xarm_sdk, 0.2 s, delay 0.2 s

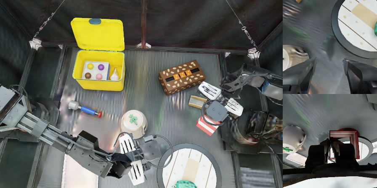R 12 -239 213, -30 24 -92, -57 -82 -2, 1. L -136 -36 166, 22 -50 -84, -92 -39 -1, 51. Camera -189 -24 871, 37 2 -93, 6 -100 0
right.set_servo_cartesian([12.0, -239.4, 212.6, -178.5, 22.7, -34.4])
right.set_gripper_position(18)
left.set_servo_cartesian([-136.3, -35.9, 166.4, -179.6, -32.8, -67.2])
left.set_gripper_position(638)

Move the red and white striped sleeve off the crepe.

right.set_servo_cartesian([12.9, -235.9, 179.5, -180.4, 28.9, -28.5])
right.set_gripper_position(0)
left.set_servo_cartesian([-174.4, -78.7, 171.3, -179.9, -35.8, -76.3])
left.set_gripper_position(649)
